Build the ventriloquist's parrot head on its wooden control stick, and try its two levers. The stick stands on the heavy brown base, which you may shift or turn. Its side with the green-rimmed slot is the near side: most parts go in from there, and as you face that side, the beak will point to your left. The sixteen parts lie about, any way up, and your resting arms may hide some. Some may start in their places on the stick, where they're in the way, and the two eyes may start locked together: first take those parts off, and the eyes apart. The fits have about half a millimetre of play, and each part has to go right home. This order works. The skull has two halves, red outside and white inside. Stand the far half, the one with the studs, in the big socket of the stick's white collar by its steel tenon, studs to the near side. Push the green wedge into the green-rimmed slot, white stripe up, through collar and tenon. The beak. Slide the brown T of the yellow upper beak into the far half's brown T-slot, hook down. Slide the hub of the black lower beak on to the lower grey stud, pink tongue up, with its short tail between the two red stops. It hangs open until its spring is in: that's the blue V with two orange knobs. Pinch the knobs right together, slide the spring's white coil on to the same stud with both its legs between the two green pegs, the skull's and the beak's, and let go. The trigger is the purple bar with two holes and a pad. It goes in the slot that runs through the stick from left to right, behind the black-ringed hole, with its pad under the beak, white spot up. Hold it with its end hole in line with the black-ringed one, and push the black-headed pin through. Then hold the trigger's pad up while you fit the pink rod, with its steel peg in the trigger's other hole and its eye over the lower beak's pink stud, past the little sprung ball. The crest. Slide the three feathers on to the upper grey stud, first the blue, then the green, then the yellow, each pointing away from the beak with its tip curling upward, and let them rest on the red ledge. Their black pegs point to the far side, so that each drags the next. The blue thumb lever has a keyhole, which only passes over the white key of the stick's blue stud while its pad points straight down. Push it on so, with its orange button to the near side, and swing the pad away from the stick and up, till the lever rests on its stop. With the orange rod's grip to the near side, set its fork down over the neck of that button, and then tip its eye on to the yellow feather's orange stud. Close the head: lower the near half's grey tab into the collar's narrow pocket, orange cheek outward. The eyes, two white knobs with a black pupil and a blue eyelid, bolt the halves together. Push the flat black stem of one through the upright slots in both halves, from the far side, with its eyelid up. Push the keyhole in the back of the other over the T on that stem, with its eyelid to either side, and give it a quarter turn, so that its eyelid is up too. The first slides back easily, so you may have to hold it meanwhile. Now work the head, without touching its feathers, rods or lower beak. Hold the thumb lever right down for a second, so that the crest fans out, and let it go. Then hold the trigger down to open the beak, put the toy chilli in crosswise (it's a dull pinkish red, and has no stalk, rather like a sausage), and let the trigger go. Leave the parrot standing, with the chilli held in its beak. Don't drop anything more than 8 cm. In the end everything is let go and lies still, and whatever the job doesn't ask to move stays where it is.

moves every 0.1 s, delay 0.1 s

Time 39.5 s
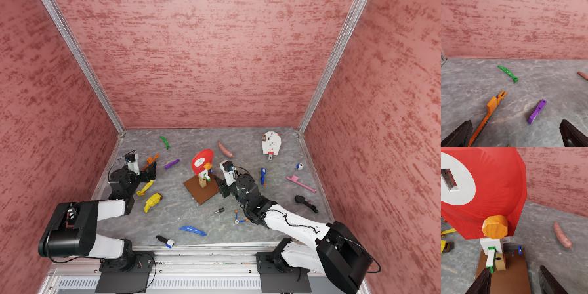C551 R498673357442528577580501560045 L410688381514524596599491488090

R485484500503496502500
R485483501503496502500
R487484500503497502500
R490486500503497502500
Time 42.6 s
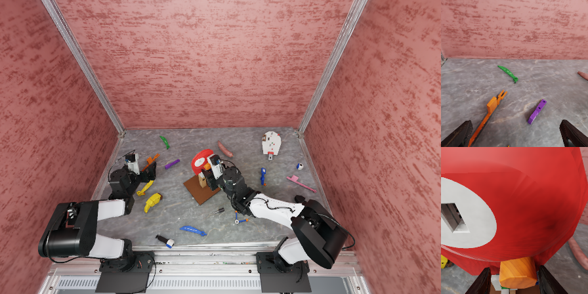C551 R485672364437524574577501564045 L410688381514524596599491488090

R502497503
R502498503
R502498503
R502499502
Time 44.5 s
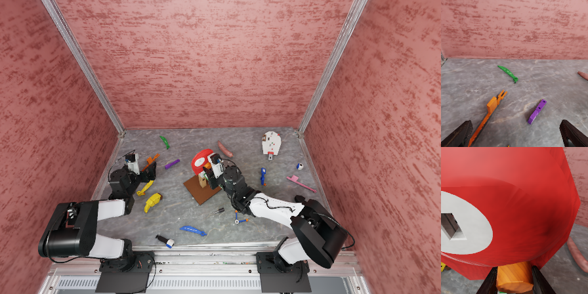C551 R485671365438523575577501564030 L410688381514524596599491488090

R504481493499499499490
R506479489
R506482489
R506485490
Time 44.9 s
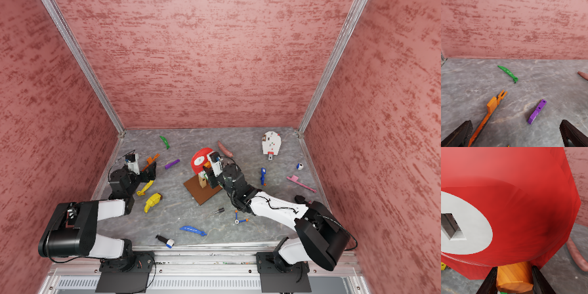C551 R485668364438525574577501564030 L410688381514524596599491488090

R504489492
R503493493
R501495495
R501494495
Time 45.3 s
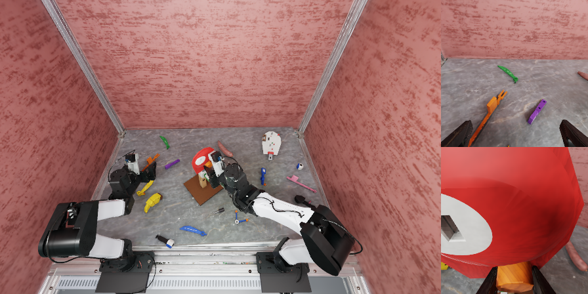C551 R486666364438525574577501564030 L410688381514524596599491488090

R501493496
R501493498
R500496499
R499498500
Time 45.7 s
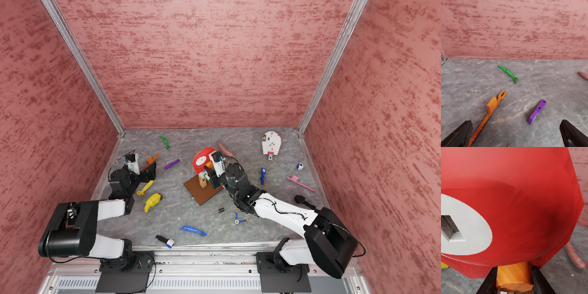C551 R487666363438525574577501564030 L410688381514524596599491488090

R499498500
R499498501
R499498501
R499498500
hold
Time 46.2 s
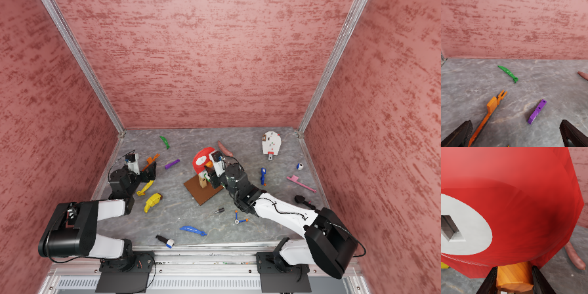C551 R487665363438525574577501564030 L410688381514524596599491488090

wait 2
R505503498497503501490
R511506496494506502490
R516509494491509502490
R520512493489511502490
R521519493487512501490
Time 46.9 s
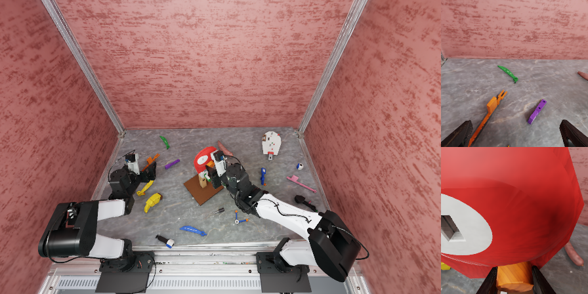C551 R489664362440526576579504561030 L410688381514524596599491488090

R522524493485512501490
R522528492484512500490
R523529492484513500490
R523529491484513500490
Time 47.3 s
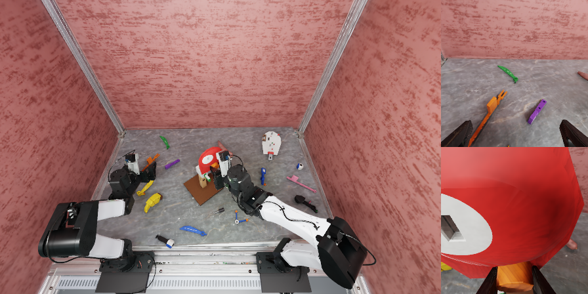C551 R493665360446531578584512554030 L410688381514524596599491488090

R523530491485512500490
R523529490485512500490
R523529490485512499490
R527531489482515501490
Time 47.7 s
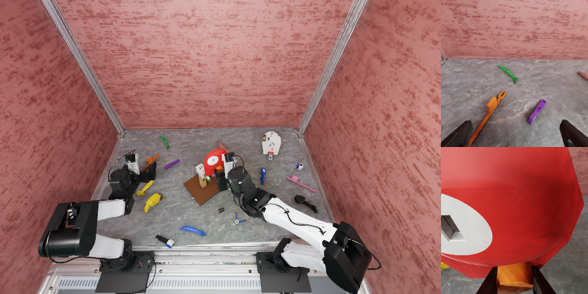C551 R498668358453539579588520542030 L410688381514524596599491488090

R530531488480517503490
R531529486478519505490
R531527486478520507490
R530526487478521507490
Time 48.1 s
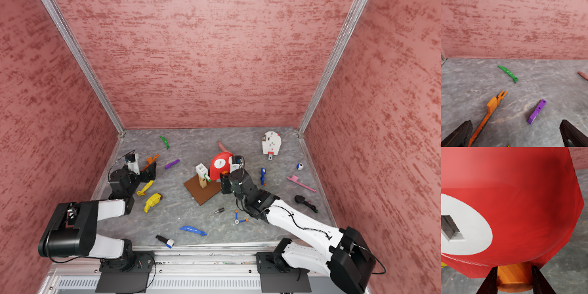C551 R504673355460549577591529529030 L410688381514524596599491488090

R529523487478521508490
R529521488479521508490
R530520488479521509490
R528520487478521509490
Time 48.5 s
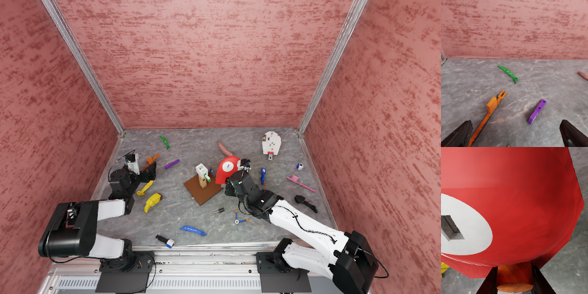C551 R511679351469562572591541504030 L410688381514524596599491488090

R526521486477520509490
R524521486477520510490
R524523485477519509490
R523524484476519509490
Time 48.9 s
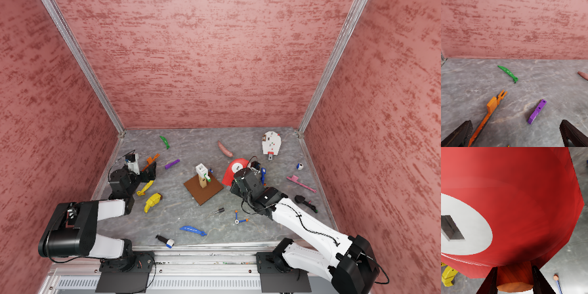C551 R517682349474572565584549479030 L410688381514524596599491488090

R522523484476519509490
R522523485476519509490
R521525485476518509490
R521527484475518509490
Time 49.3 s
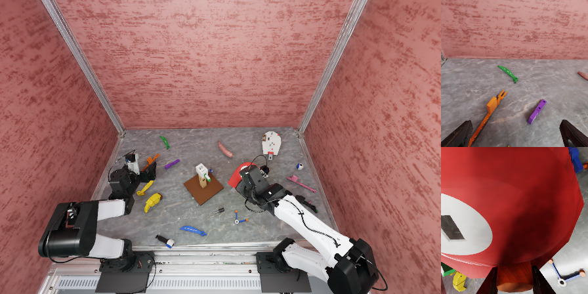C551 R522685347476579556574552458030 L410688381514524596599491488090

R520526483475518509490
R519525483475518508490
R519524483475517508490
R519525483475517508490
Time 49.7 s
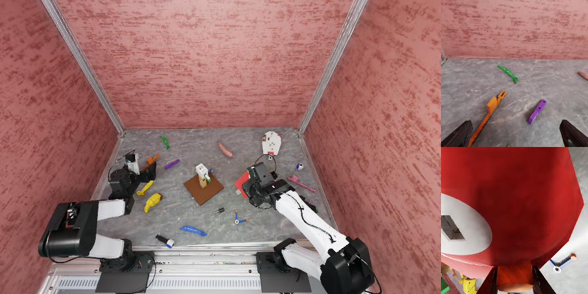C551 R529690345477587543557548433030 L410688381514524596599491488090

R519525483475517509490
R518525482475517509490
R517524482475517509490
R516524482475517509490
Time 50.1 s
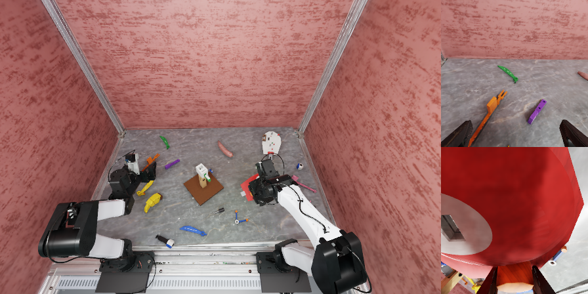C551 R534694344475592532542540418030 L410688381514524596599491488090

R516523483475517509490
R517524484475517509490
R516524484476516509490
R515526487477516508490
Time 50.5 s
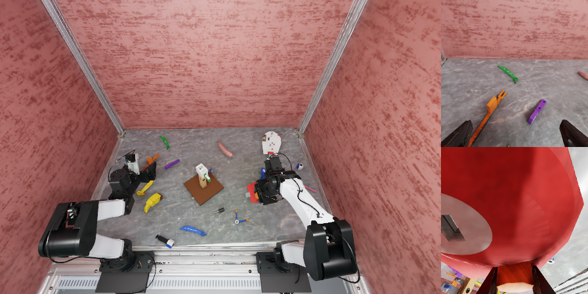C551 R541700343471594518521525405030 L410688381514524596599491488090

R513527488479515507490
R511529492483513506490
R509529494486510505490
R505522493490507503490
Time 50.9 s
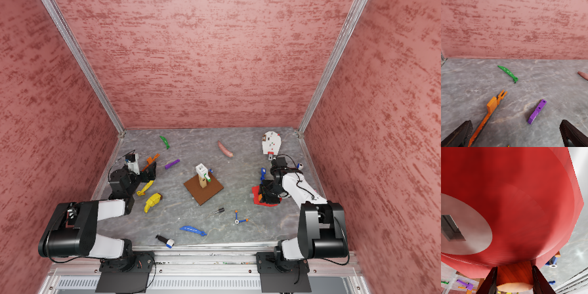C551 R545707344467594510506512401030 L410688381514524596599491488090

R503523487490505502490
R502523483490504501490
R503527478488503501490
R503525476487503501490
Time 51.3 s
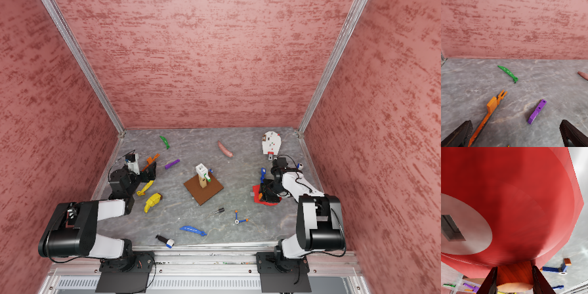C551 R546710347467594511503513401030 L410688381514524596599491488090

R502522476488503501490
R501520476489502501490
R501521475488502501490
R501521474487502501490
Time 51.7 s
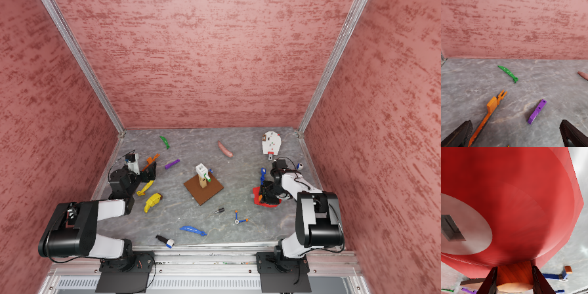C551 R547714346467594509502511401030 L410688381514524596599491488090

R501521473487502501490
R501520473487502501490
R501518474488502501490
R501515475488502501490
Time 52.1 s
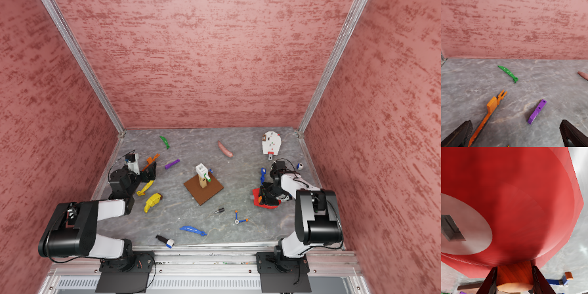C551 R547717346467594508502509400030 L410688381514524596599491488090

R500513475489502501490
R500513475489502501490
R500513475488502501490
R501512475488502501490
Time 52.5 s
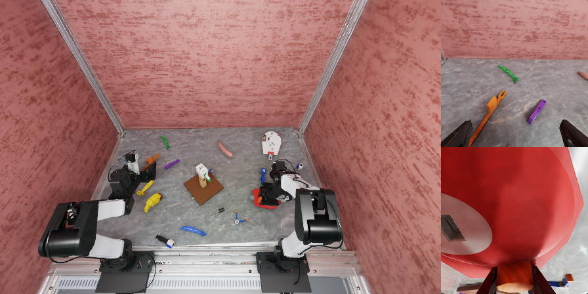C551 R547717346467594508502509400030 L410688381514524596599491488090

R501510478489502501490
R500506483492501500490
R500505485493501500490
R500505486494501500490
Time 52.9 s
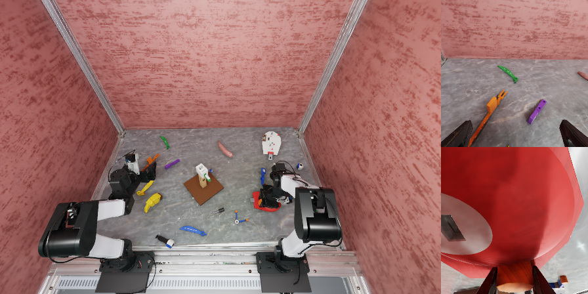C551 R547719343466594504501505400030 L410688381514524596599491488090

R500505486494501500490
R499502492497500500514
R499500497500500500514
R499500497500500500513
hold
R503489499
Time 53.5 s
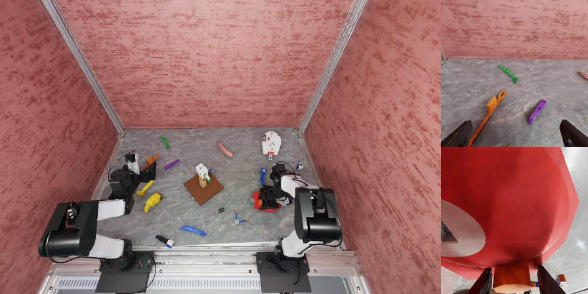C551 R547719342465594503500504400043 L410688381514525596599491488090

R505479498500499499500
R507468498
R509459505503499499500
R507465510506498499500
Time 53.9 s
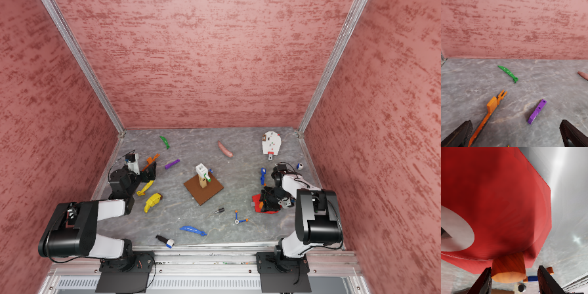C551 R548716339465594498498497400043 L410688381514525596599491488090

R505477510506497499500
R502487508505497499500
R502489511506497499500
R502489514508498499500
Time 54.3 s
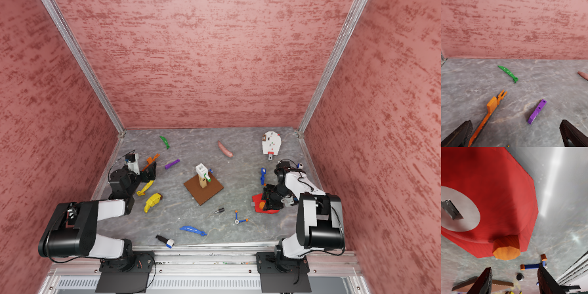C551 R549711338465594497498496400043 L410688381514525596599491488090

R502489515508498499500
R502491514508498499500
R502493512507499499500
R502496508504499499500
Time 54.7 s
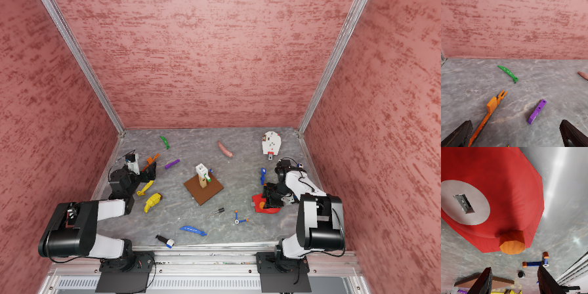C551 R549709340465594500500500400043 L410688381514525596599491488090

R501499505
R501500504
hold
hold
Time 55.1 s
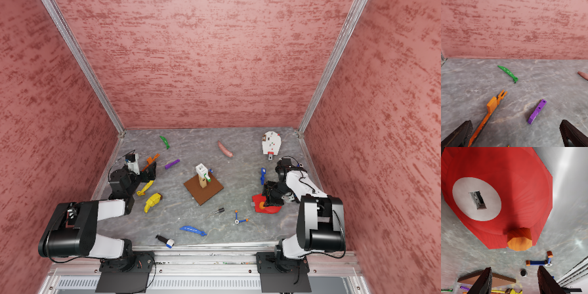C551 R549708342465594502500503400043 L410688381514525596599491488090

R491493502503493498512
R483485504506486496512
R478479505508480494507
R477477503509477492500
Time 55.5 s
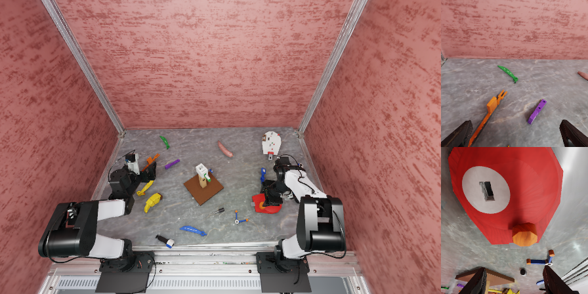C551 R548707343466594503504505400054 L410688381514525596599491488090

R480480502508478491500
R482483501508478490500
R481484503509478491500
R480484504510477492500
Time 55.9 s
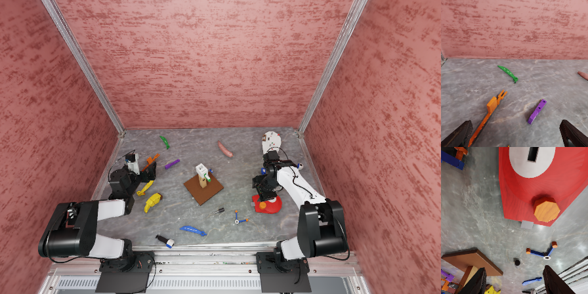C551 R539699346472596507531516406055 L410688381514525596599491488090

R479483505510477492500
R479483506510477492500
R478484507511477492500
R478486507510477492500
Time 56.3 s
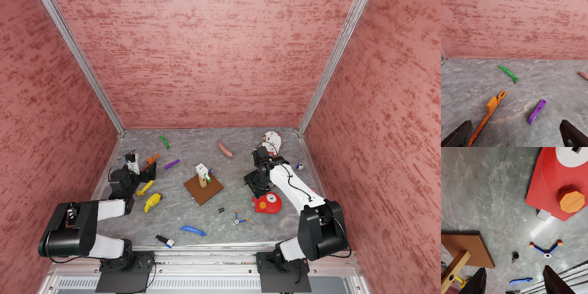C551 R531694348475596512553524419055 L410688381514525596599491488090

R478488507510477492500
R477488508510477492500
R477490508510476492500
R476492508509476492500
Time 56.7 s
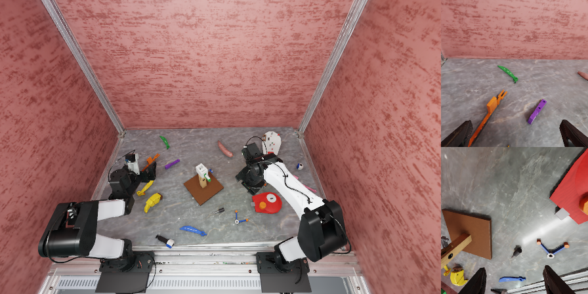C551 R523688350477596517572529437055 L410688381514525596599491488090

R476492509510476492500
R476492509510476491500
R475491509511476491500
R474491510511476492500
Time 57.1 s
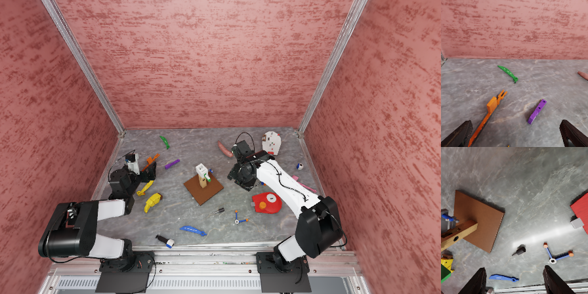C551 R516685352477595521585530456055 L410688381514525596599491488090

R474492510511476492500
R474492511511476492500
R473493511511476492500
R472492511512476493500
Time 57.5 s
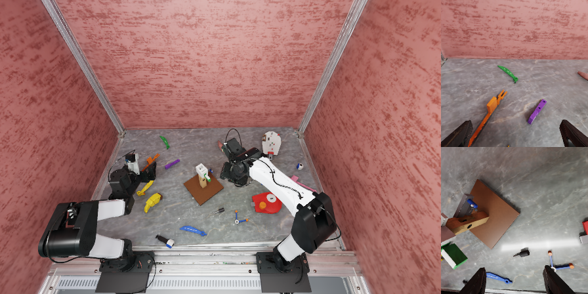C551 R508681355477594526595528484055 L410688381514525596599491488090

R472493511512476493500
R471492512513475493500
R470493512512475494500
R469493510512475494500
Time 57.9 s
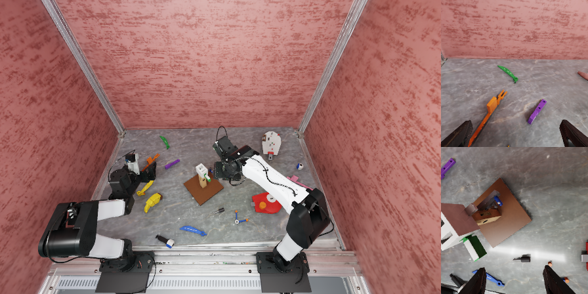C551 R500678357476592530597523510055 L410688381514525596599491488090

R468493512513475494500
R468493513514476495500
R475495512512482496500
R477498510510483496500
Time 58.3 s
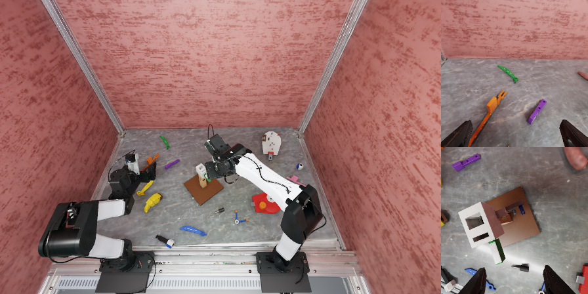C551 R493675359473591532593517532055 L410688381514525596599491488090

R478499508509483496500
R477500507508483496500
R478501506507485497500
R480501507507488497500
